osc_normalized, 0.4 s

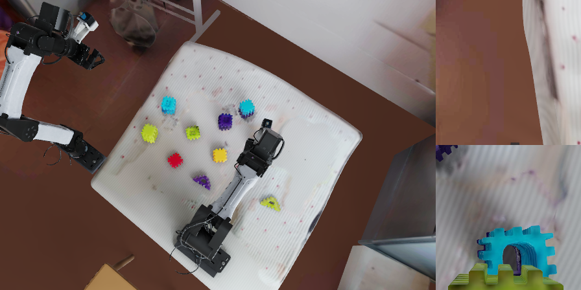R 399 -265 136, 52 19 -83, 34 -94 0, 50. L 274 352 315, 48 0 -87, 0 -100 0, 94. Camera 30 -353 1234, 25 18 -95, 60 -80 0

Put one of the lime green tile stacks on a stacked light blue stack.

[0.001, 0.000, 0.000, 0.000, 0.000, 0.000, 0.32, 0.000, 0.000, 0.000, 0.000, 0.000, 0.000, -1.00]
